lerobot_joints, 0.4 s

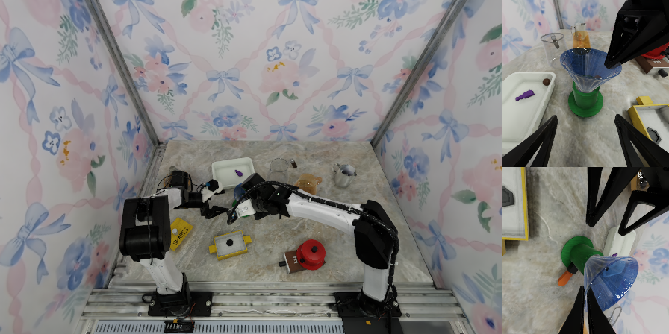R joints 54 112 89 -34 11 -67, 316 78 117, 46 32 -83, 75 37 55, 5. L joints 6 101 53 -22 64 70, 340 187 92, 22 -88 -41, -97 -24 -1, 79. Camera -120 83 879, 63 0 -78, 0 -100 1
{"right_j1.pos": 54.3, "right_j2.pos": 112.1, "right_j3.pos": 88.8, "right_j4.pos": -33.7, "right_j5.pos": 11.2, "right_j6.pos": -67.0, "right_grip.pos": 5, "left_j1.pos": 6.0, "left_j2.pos": 101.2, "left_j3.pos": 52.8, "left_j4.pos": -21.7, "left_j5.pos": 63.9, "left_j6.pos": 69.7, "left_grip.pos": 86}

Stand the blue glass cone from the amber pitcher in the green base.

{"right_j1.pos": 54.2, "right_j2.pos": 112.9, "right_j3.pos": 90.9, "right_j4.pos": -37.6, "right_j5.pos": 11.1, "right_j6.pos": -67.1, "right_grip.pos": 0, "left_j1.pos": 6.0, "left_j2.pos": 101.2, "left_j3.pos": 52.8, "left_j4.pos": -21.7, "left_j5.pos": 63.9, "left_j6.pos": 69.7, "left_grip.pos": 87}
